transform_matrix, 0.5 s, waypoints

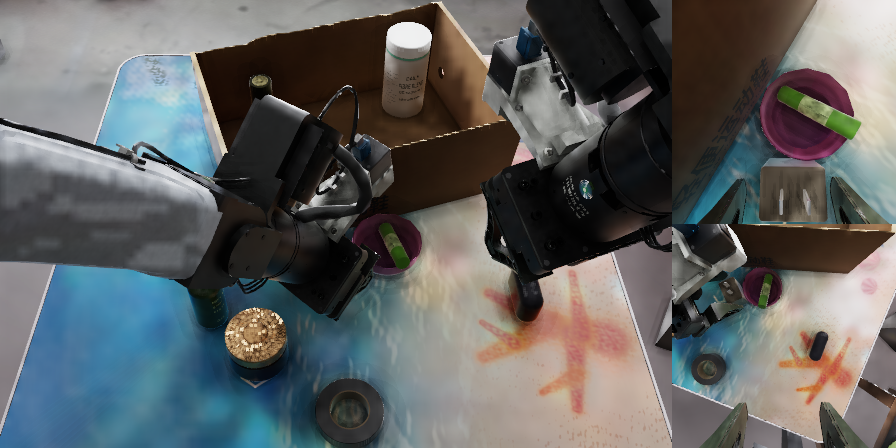R 214 -118 181, 39 15 -91, 38 -92 1, 53. L 295 19 31, 45 -40 -80, -67 -74 0, 60. Camera -81 21 554, 63 0 -78, 1 -100 0
right matrix: 0.837 0.382 0.392 0.214 0.351 -0.924 0.151 -0.118 0.420 0.011 -0.908 0.181; gripper: 0.053
left matrix: 0.593 -0.671 0.445 0.295 -0.539 -0.741 -0.400 0.019 0.599 -0.003 -0.801 0.031; gripper: 0.060

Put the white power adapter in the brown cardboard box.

right matrix: 0.838 0.382 0.391 0.214 0.351 -0.924 0.150 -0.118 0.418 0.011 -0.908 0.180; gripper: 0.056
left matrix: 0.596 -0.671 0.441 0.294 -0.541 -0.741 -0.397 0.019 0.593 -0.002 -0.805 0.027; gripper: 0.058
